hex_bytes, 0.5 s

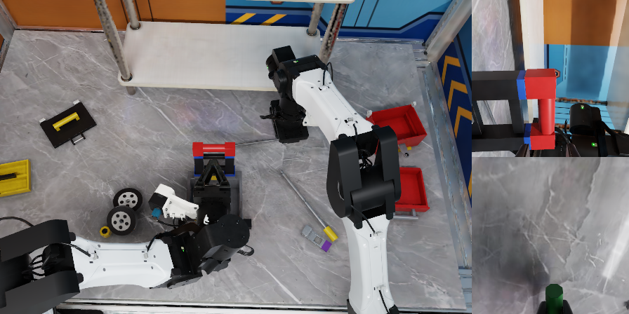R 134 860 467, 1 100 0, 16 0 -99, 11. L -27 741 330, -1 14 99, 1 -99 14, 28. Camera 890, 2 90 43, 100 -2 0

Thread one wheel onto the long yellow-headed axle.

7F97FD89F80E7F1804FFF800800800800800800B50
